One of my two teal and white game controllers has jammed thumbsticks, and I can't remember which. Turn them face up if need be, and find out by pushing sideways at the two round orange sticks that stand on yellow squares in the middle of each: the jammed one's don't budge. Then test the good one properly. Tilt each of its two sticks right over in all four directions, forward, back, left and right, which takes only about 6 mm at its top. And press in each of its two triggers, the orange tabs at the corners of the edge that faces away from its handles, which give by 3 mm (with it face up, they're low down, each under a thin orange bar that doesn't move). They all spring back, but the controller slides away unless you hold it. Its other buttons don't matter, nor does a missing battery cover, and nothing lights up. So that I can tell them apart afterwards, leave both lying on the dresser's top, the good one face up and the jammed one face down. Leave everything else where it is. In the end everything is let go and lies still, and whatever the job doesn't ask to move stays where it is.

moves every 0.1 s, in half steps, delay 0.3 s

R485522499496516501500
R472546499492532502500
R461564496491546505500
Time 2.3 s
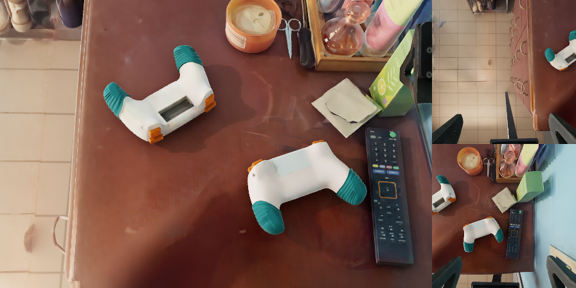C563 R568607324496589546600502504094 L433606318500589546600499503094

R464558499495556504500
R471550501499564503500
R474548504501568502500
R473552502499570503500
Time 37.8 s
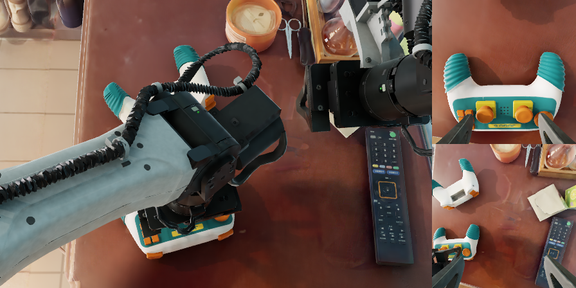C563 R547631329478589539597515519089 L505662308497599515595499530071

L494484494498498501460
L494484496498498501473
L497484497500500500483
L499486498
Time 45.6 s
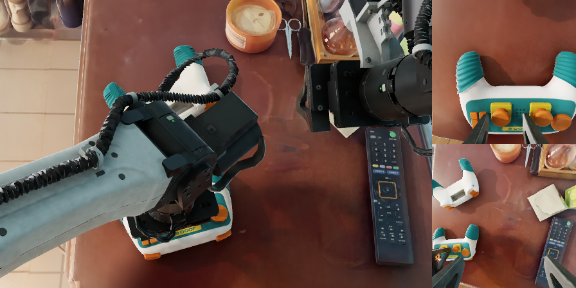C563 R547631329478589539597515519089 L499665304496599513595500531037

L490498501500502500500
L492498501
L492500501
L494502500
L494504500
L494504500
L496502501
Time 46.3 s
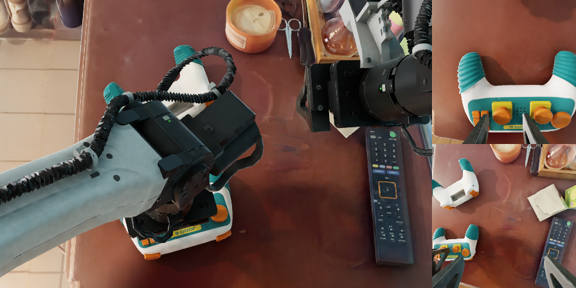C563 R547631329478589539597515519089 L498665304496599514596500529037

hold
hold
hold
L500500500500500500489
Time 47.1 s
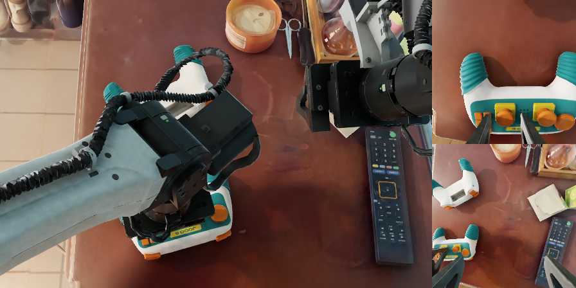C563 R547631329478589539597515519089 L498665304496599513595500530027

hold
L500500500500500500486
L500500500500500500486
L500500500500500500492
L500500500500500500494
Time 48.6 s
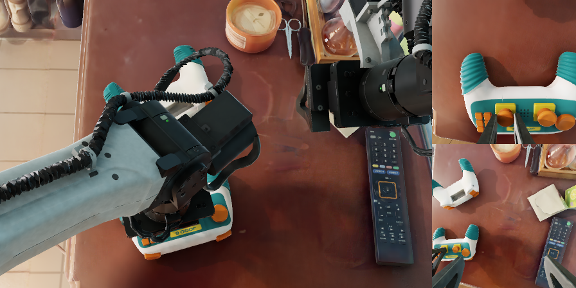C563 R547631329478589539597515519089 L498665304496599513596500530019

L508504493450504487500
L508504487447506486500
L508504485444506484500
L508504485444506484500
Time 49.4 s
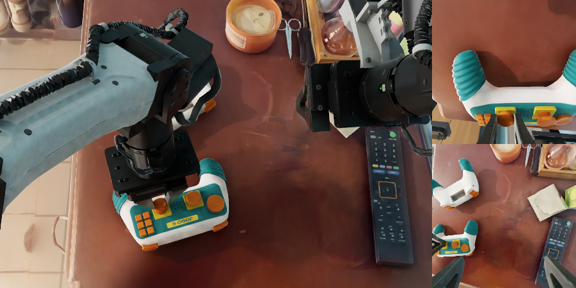C563 R547631329478589539597515519089 L496666309508597476595500531019

L510504478482502497500
L510504478482502497500
L508504480484500497500
L506504481487500498500
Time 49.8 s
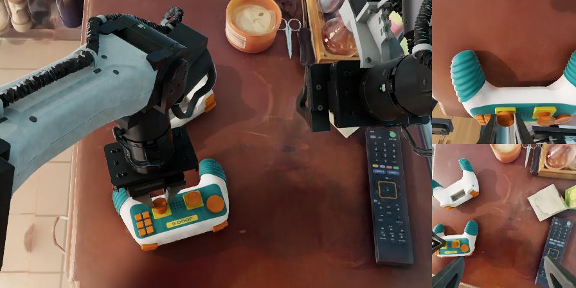C563 R547631329478589539597515519089 L496666309508596475595499530019

L505502484489500499500
L503502484492500501500
L502502487492500501500
L500502487494498500500
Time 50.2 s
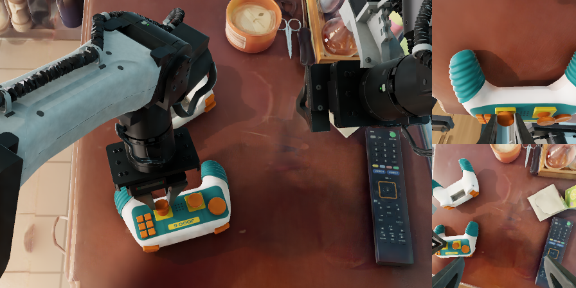C563 R547631329478589539597515519089 L497666308509595471596499529019

L499502490
L498502492
L496502493
L496502495
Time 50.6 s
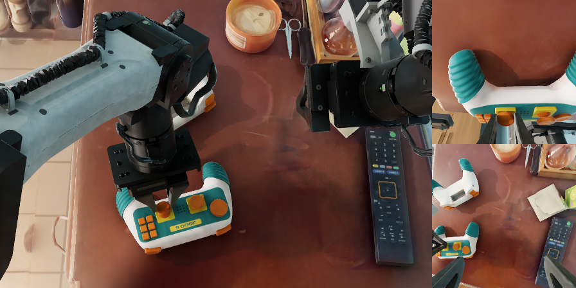C563 R547631329478589539597515519089 L497666307511594469595499530019

L496502495
L494502496
L494502496
L494502496
L494502496
L494502496
L494502496
L494502496
L496502495515500508500
L496502493530500514500
L496502493544500517500
L501500502555502520500
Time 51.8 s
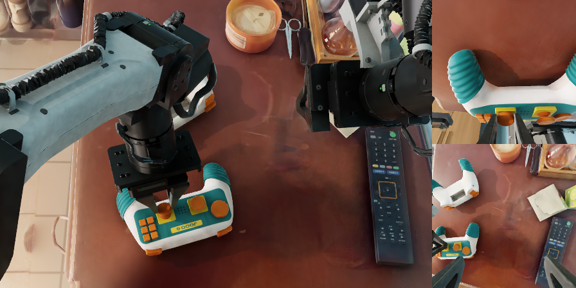C563 R547631329478589539597515519089 L497666307511594469595499530019

L503500516561500520500
L500500500500500500500
L500500500500500500500
L502500506491500497500
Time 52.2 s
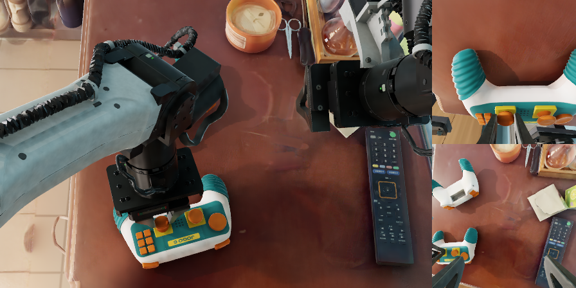C563 R547631329478589539597515519089 L497665301506597478596501529019

L501500510
L502500512
L501500510
L501500510507500502500
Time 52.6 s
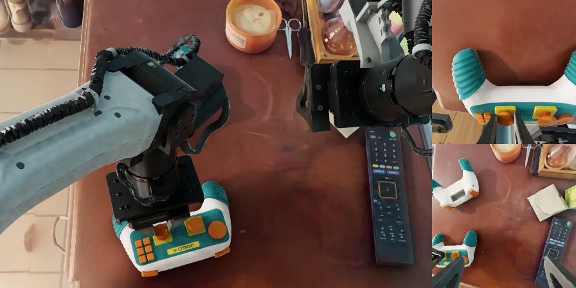C563 R547631329478589539597515519089 L497665300505597478596501529019

L501500510511500503500
L503498510521500506500
L501498510528500510500
L503498510537500511500
L503498510540500512500
L501498510542500512500
L499498511542500512500
L499500511542500512500
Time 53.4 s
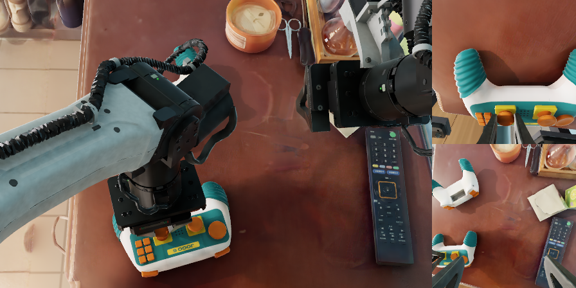C563 R547631329478589539597515519089 L497665299502599488596502529019

L499500511542500512500
L501500510541500510500
L501500510541500510500
L501500510541498510500
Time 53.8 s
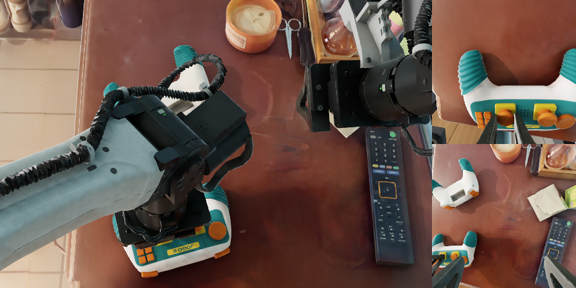C563 R547631329478589539597515519089 L497665298496600506596502529019

L501500510539498510500
L501500510539498510500
L501500510539498509500
L501502510540498508500
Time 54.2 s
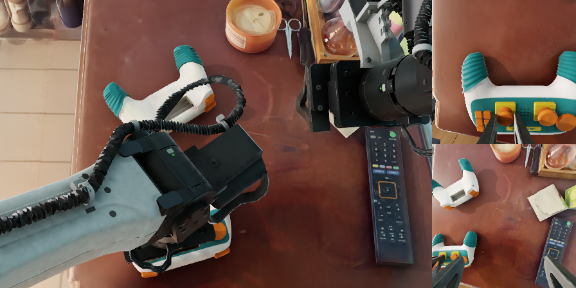C563 R547631329478589539597515519089 L497665298491598520596503529019

L501502510540498508500
L500504513540498508500
L500506513539498509500
L500506513538498507500
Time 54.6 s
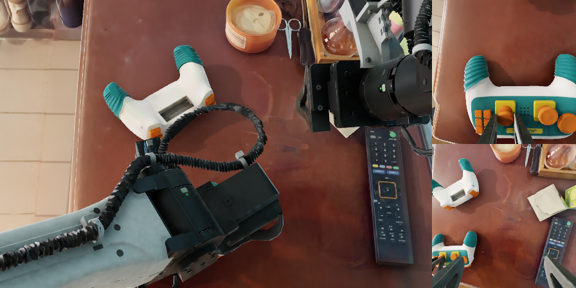C563 R547631329478589539597515519089 L498665297486593535596503529019

L499508511538498507500
L499508511531498505500
L500508513522498503500
L499508511513498502500
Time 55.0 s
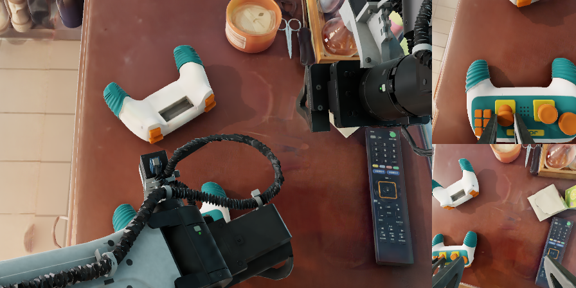C563 R547631329478589539597515519089 L498665297482586549596503529019

L499508511511498501500
L499508511510498499500
L499508511510498499500
L499508511510498499500
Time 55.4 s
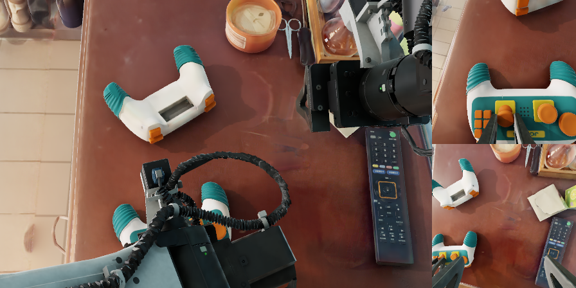C563 R547631329478589539597515519089 L498665297481583553596503529019

L501508510508498499500
L501508510508498499500
L501504510503498497519
L501500510497498497519
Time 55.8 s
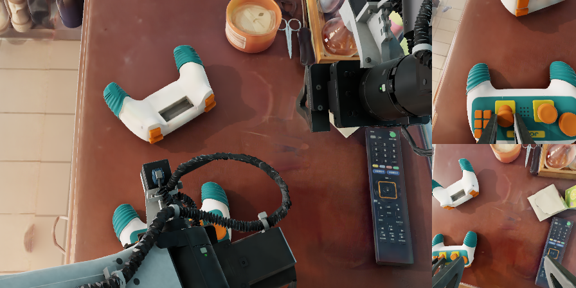C563 R547631329478589539597515519089 L498665297481582554596503529019

L504498511498498494513
L513496515501498491500
L514480517494500489500
L514466517487500487500
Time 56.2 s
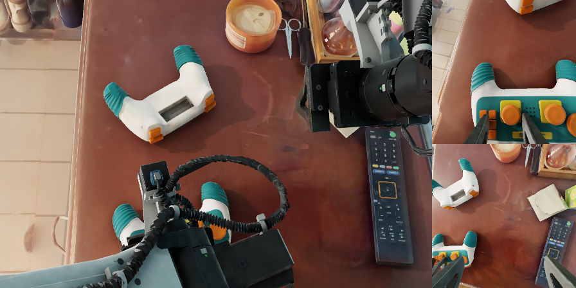C563 R547631329478589539597515519089 L496666297479583552595506529037

L514452517482500485500
L515440514482502483500
L530438522483504480500
L540442527484504478500
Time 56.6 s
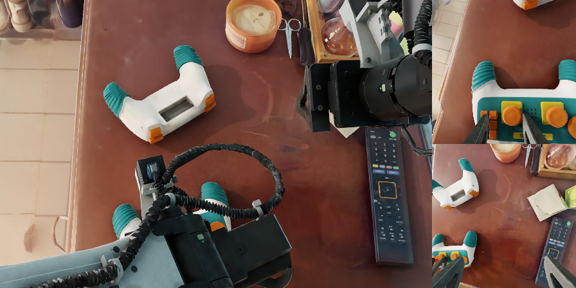C563 R547631329478589539597515519089 L495666297479587544595507531037

L551454534484504478500
L555470535482504478500
L558482536481504481500
L560484537481504481500
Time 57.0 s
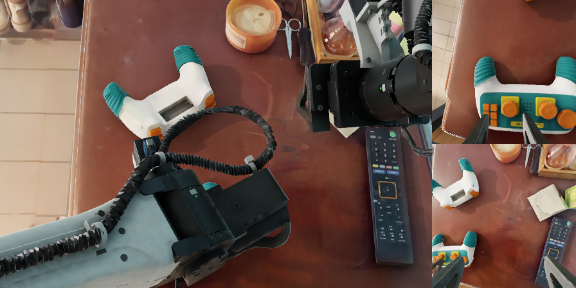C563 R547631329478589539597515519089 L497661297484594530595506531037

L558484536486504482500
L551486534490504482500
L538492527499504484500
L530496528506502485500
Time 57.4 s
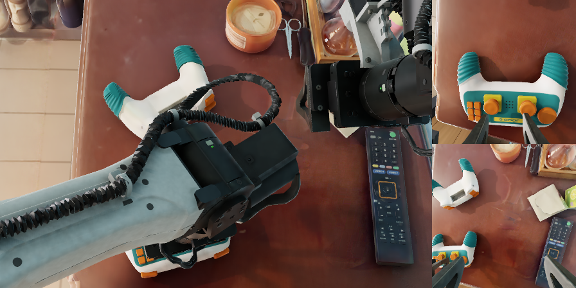C563 R547631329478589539597515519089 L503662300488598515595507531037

L526494529511502488500
L525498532513502489500
L524502534515502489500
L524504534515502489500
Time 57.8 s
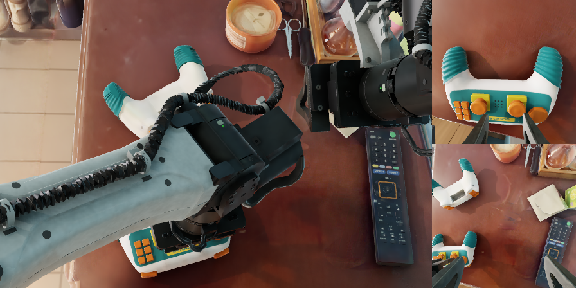C563 R547631329478589539597515519090 L505663299490599508595507530037

L524506534515502489500
L522504537515502489500
L521502537518502490500
L520502536516502491500
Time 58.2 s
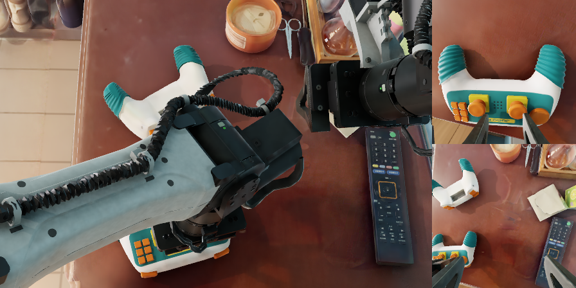C563 R547631329478589539597515519090 L505664299491599507595507530037

L518500536516500491500
L518500536517500493500
L518500536517500493500
L517500534517500493500
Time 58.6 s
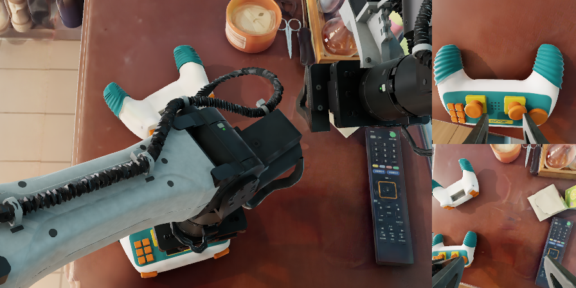C563 R547631329478589539597515519090 L506665299491599507595506530037

L514498531515500493500
L512498530513500496500
L510496524511500496500
L509492516510502497500
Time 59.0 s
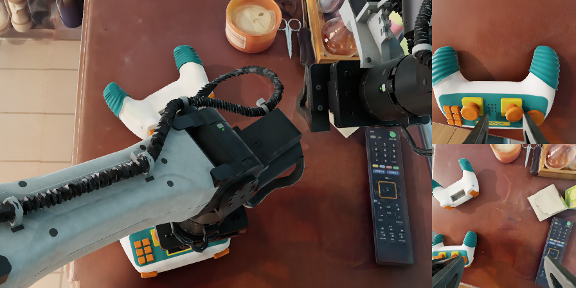C563 R547631329478589539597515519090 L507666301493599509595504530037

L507490508505502496500
L505492503
L502492499
L502492499
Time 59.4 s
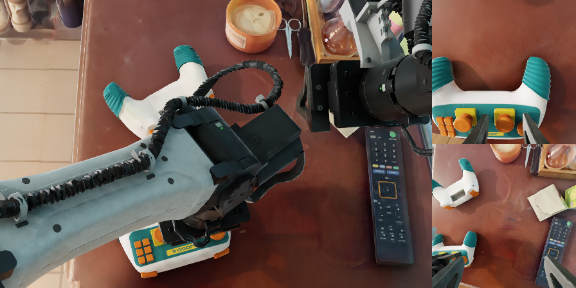C563 R547631329478589539597515519090 L508666303494599513595502530037

L502492499
L502492499
L502492499
L502492499
L502492499
L502494499
L502494499
L502494499
L502494499
L502496499
hold
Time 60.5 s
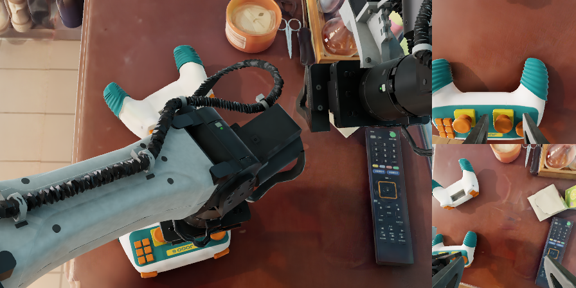C563 R547631329478589539597515519090 L508666303495599514596501529037

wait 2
L499498492
L499498485
L498498486
L498502486
L494506487
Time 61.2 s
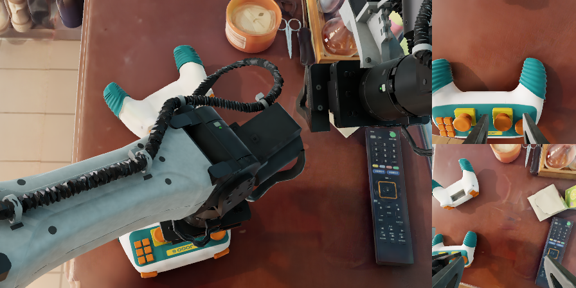C563 R547631329478589539597515519090 L508664304496599515596500529037

L494510487
L494510487
L494510487
L494510487
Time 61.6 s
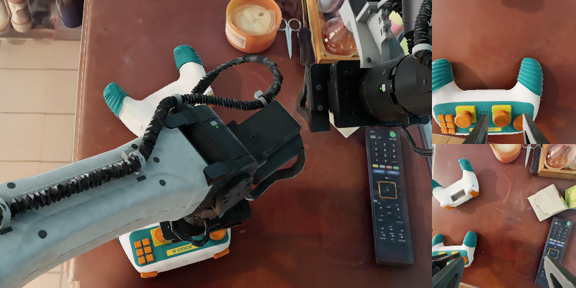C563 R547631329478589539597515519090 L508664304496599515596499529037

L494510487
L496508489
L498504492
L499502496
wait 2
L501504496
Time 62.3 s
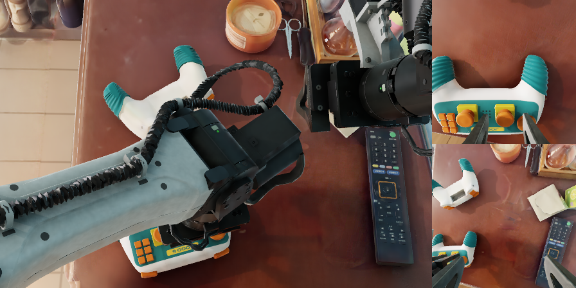C563 R547631329478589539597515519090 L507665302495599514596500530037

L500506494
L500506494
L503502497
L505498503
L506496504
L506496504
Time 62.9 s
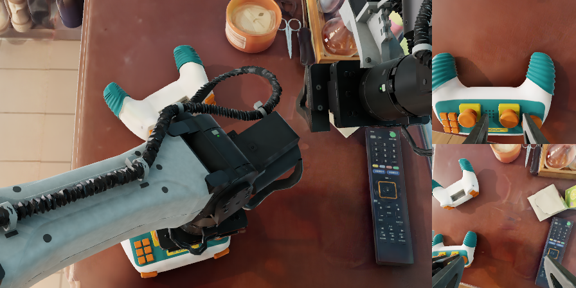C563 R547631329478589539597515519090 L506666301494599513595502530037

L506496504
L506498504
L506498504
L506498504
L506498504
L506498504
L506498504
L506498504
L505498503
L503498503
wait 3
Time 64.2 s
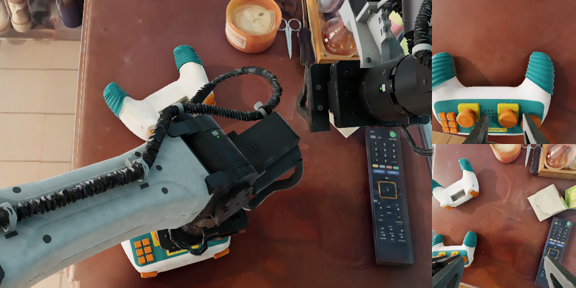C563 R547631329478589539597515519090 L507666301495599513595501530038

L500498500500500500489
L500498500500500500489
L500500500500500500494
L500500500
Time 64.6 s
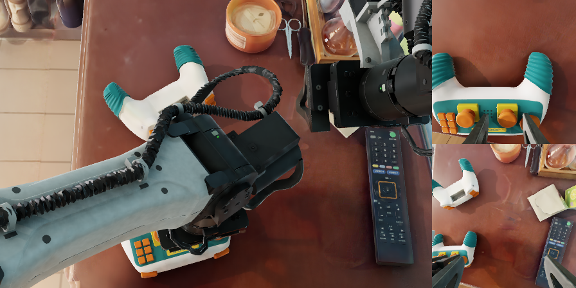C563 R547631329478589539597515519090 L507666301495599513595501530033

hold
hold
L500500500500500500485
L500500500500500500485
L500500500501500502492
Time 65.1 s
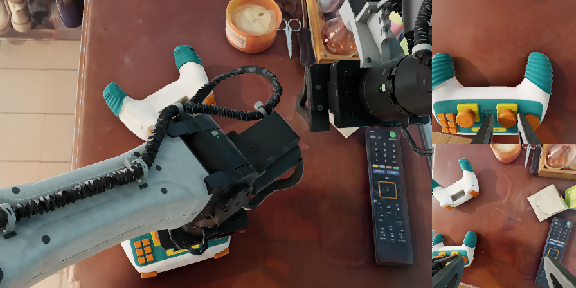C563 R547631329478589539597515519090 L507665301495599514595501530024

L500500500501500502494
L500500500501500502494
L500500500501500502494
L500500500501500502504
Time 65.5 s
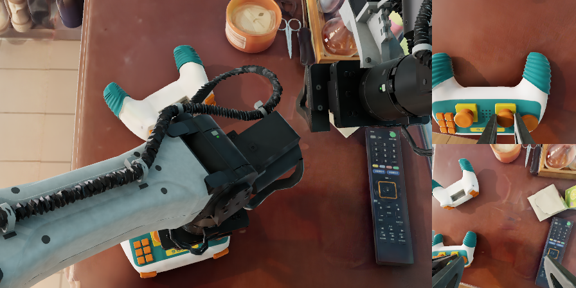C563 R547631329478589539597515519090 L508665301495599514596500530019

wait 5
L497500503496500499500
L497500503491500499500
L497500503484500497500
L498502501477500493500
L494508500470500493500
L493512498466502492500
L494512494464504493500
L495512491462506493500
